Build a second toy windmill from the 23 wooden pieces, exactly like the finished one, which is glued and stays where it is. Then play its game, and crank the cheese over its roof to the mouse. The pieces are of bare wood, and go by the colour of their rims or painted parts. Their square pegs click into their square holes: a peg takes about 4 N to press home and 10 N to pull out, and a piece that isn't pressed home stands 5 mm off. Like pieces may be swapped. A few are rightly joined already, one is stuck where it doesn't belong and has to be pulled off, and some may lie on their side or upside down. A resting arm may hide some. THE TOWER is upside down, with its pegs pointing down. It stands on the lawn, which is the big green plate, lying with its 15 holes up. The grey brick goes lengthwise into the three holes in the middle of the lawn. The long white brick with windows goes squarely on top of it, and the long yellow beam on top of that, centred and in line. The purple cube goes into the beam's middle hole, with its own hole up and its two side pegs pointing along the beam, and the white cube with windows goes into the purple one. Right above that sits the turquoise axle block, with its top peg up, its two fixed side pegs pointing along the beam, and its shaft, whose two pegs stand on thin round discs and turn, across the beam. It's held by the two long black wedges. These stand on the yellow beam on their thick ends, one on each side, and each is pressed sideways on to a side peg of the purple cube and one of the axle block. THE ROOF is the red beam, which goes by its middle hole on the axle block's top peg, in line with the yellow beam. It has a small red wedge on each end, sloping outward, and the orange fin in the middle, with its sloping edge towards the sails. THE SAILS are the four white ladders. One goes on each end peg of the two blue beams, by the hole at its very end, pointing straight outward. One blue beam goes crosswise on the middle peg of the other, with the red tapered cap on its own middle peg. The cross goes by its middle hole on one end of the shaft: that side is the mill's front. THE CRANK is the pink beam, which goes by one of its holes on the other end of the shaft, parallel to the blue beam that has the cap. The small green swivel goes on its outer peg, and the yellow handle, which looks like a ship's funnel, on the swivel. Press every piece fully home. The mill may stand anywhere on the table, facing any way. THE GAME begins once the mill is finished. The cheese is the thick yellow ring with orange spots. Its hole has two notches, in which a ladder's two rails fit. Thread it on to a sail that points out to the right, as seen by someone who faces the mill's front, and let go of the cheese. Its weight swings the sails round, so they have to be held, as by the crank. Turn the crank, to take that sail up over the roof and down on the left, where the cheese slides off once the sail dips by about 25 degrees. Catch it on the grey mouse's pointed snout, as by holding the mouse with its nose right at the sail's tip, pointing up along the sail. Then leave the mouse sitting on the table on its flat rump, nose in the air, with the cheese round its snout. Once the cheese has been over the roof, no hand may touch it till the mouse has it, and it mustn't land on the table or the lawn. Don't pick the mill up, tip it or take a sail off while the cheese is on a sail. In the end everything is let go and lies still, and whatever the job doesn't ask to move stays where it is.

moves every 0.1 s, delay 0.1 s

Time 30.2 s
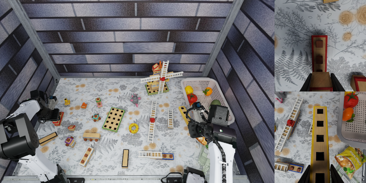C551 R568671335490582556599500517031 L377710365499597525600500505031

hold
hold
hold
hold
hold
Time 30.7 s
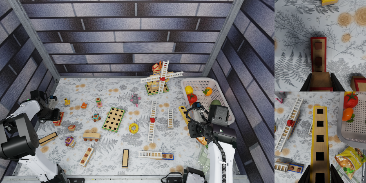C551 R568671335490582556599500517031 L377710366500597526600500503031

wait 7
L499500499
L498501498499499500490
L498501498
L499501499
hold
hold
hold
L500502499
L499504499
L499505499
L499506500
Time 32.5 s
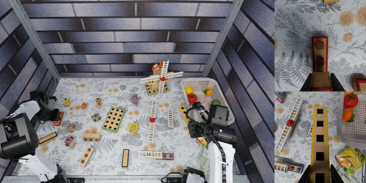C551 R568671335490582556599500517031 L377711366500597525600499504031

L499504500
L499503500
hold
hold
hold
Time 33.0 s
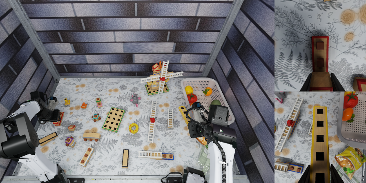C551 R568671335490582556599500517031 L377712365500597525600499504031

L500504500501499500490
L500506499
L501508496499499499490
L503508492497499498490
L504511489495499498490
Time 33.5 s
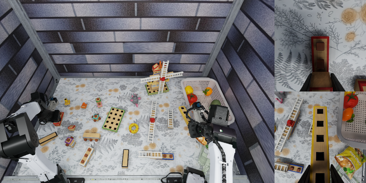C551 R568671335490582556599500517031 L377713365500597526600499504031

L505514485493499497490
L507517482491499497490
L508520478489499496490
L508518478489499496490
L508518479489499496490
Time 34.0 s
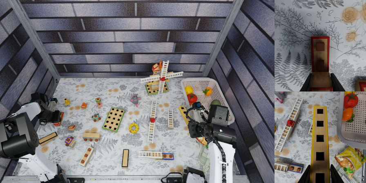C551 R568671335490582556599500517031 L377714365500597526600499504031

L507518480489499496490
L507518480489499496490
L503505491495499498490
L499491502501499500490
L499492502
L500493501
L500493500
L500493500
L500493500
L500493500
L500493500
L499493500
L499494501
L499494503
L499495504
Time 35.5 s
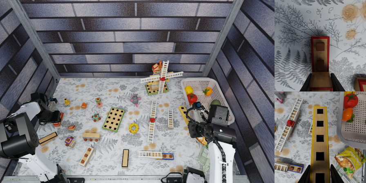C551 R568671335490582557599500517031 L377713364501597524600498505031

L499495504
L499495504
L499495504
L499495504
L499492504
L499490504
L499490504
L499491504
L499493503
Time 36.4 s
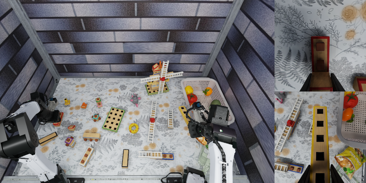C551 R568671335490582557599500517031 L377713364501597523600498505031

L499493503
L499493504503500501490
L499493504503500501490
L499493504503500501490
L499493504503500501490
L499493504503500501490
L499493504503500501490
L499494504
L499496503
L499499503
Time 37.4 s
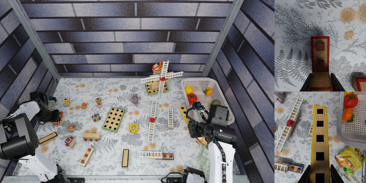C551 R568671335490582557599500517031 L377711364500597525600499505031

L499499503
L499499503
L500499503
L500499503
L499499503
L499499503
L499499503
L499499503
L499500502
L500503502
L500506502
L500507501
L501511500
L502514498
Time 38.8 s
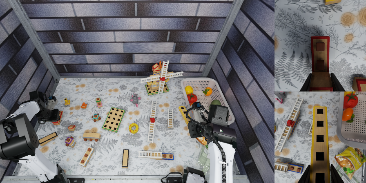C551 R568671335490582557599500517031 L376710366499596527600500505031

L502515497
L503516495497500499490
L504515494497500499490
L504515493496500498528
L504515493496500498528
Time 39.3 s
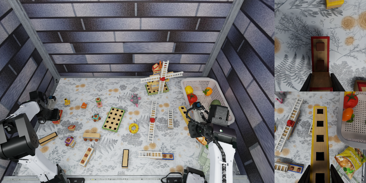C551 R568671335490582557599500517031 L376711367498596529600500505033

L504514493496500498524
L504514493496500498500
L504514493496500498500
L504514493496500498500
L504514493496500498500
L504513494496500498500
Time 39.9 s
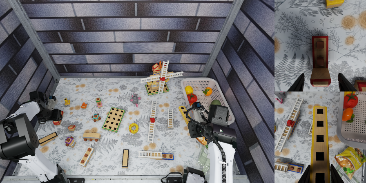C551 R568671335490582557599500517031 L376711367498596528600500505057

L503511495497501499500
L502507497
L502504498
L501503499
L501503499
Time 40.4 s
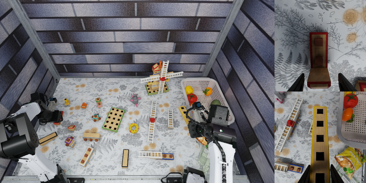C551 R568671335490582557599500517031 L376714365499596527600499506057

L501503499
L501502499
L501502499
L501502499
L501502499
L501502499
L500502499
L500502499
L500502499
L500502499
R500500499500497500490 L500496498
R500500499500494500490 L501489496
R499500499501485501490 L502475492
R496500499501477503490 L502460489
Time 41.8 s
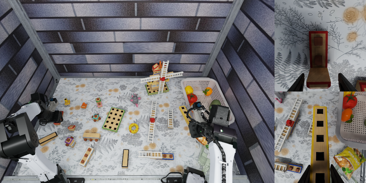C551 R570671335489582557598499520031 L377714364500597524600498505057

R488502498501466505490 L512444481506503501500
R480503497502456506490 L522434474512506501500
R457509495503448507490 L537434461514508500500
R437514493504444508490 L547442452512510499500
R423517490504447508490 L550451452510510498500
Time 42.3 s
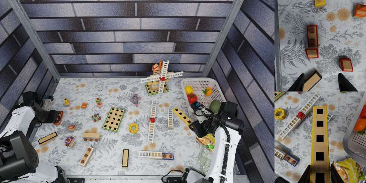C551 R565674337464581545579501561031 L385692354499592538600501500057

R420521487502454509490 L551456454509511497500
R425524488500462508490 L545463458508510497500
R430524492500468508490 L539468461507508497500
R431524495500472507490 L532475468506507497500
R430525496499475507490 L527480473505506497500
